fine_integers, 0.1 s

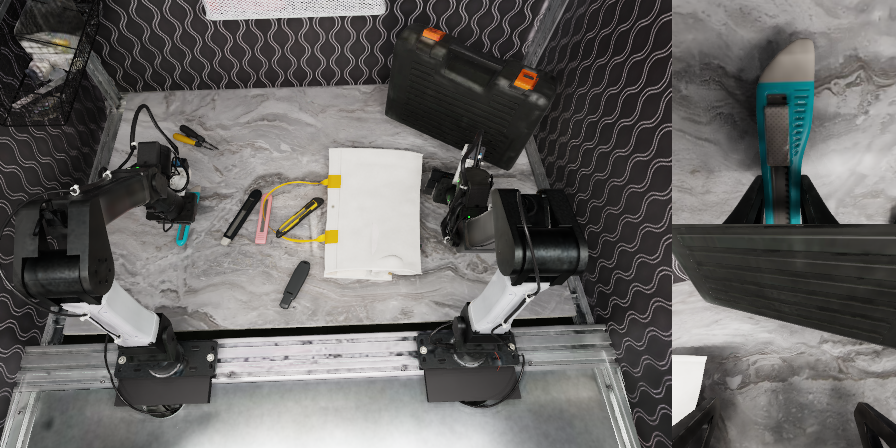R 393 -329 65, 90 -10 -43, -18 -97 -16, 95. L 325 309 30, 26 -1 -97, -7 -100 -1, 27. Camera -163 -41 885, 47 -1 -88, -3 -100 -1
39343,-32927,6549,-26031,3755,-16560,9499,32503,30873,3021,-31087,1174,-4131,2652

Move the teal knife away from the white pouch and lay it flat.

39352,-32927,6563,-26028,3753,-16568,9500,32070,30880,1761,-31241,1333,-3881,1082
